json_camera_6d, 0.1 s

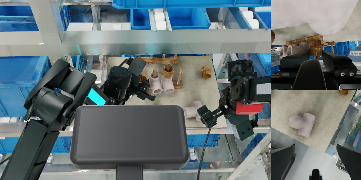R 247 57 852, -6 23 97, 87 -47 16, 83. L 23 -35 969, 48 -33 81, -83 -46 30, 32. Camera 799, 0 -55 -83
{"right": {"position": [0.247, 0.057, 0.852], "rotation": [-0.492, -0.853, 0.174, 0.869, -0.467, 0.163], "gripper": 0.083}, "left": {"position": [0.023, -0.035, 0.969], "rotation": [-0.277, 0.822, 0.498, -0.831, -0.465, 0.305], "gripper": 0.032}}

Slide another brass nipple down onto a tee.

{"right": {"position": [0.247, 0.057, 0.852], "rotation": [-0.490, -0.854, 0.174, 0.870, -0.466, 0.163], "gripper": 0.084}, "left": {"position": [0.022, -0.036, 0.967], "rotation": [-0.277, 0.822, 0.498, -0.831, -0.465, 0.305], "gripper": 0.020}}
